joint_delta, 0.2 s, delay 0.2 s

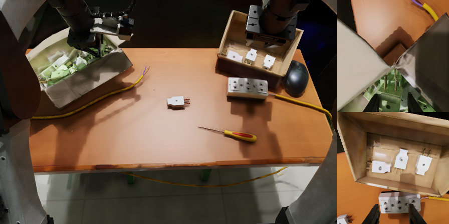R joints 0 113 100 -62 2 15, 438 -238 131, 26 -4 -97, -26 -97 -3, 39. L joints -6 131 120 -71 7 88, 473 162 89, 12 -13 -98, -99 6 -13, 38. Camera 28 3 564, 46 -3 -89, -4 -100 1

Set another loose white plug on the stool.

R500500500500500500501 L500500510494498498499
